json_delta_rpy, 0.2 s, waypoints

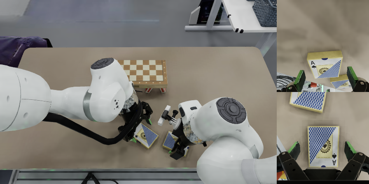R 284 -145 23, 11 23 -97, 90 -44 0, 88. L 320 -23 22, -26 -33 -91, 78 -63 0, 88. Camera 23 -5 778, 54 0 -84, -1 -100 0

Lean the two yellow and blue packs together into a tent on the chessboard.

{"right": {"position": {"x": 1.3, "y": -0.1, "z": -5.4}, "rotation": {"roll": 0.2, "pitch": -0.1, "yaw": 0.1}}, "left": {"position": {"x": 0.0, "y": -1.0, "z": -5.3}, "rotation": {"roll": -0.2, "pitch": -0.1, "yaw": 0.0}}}
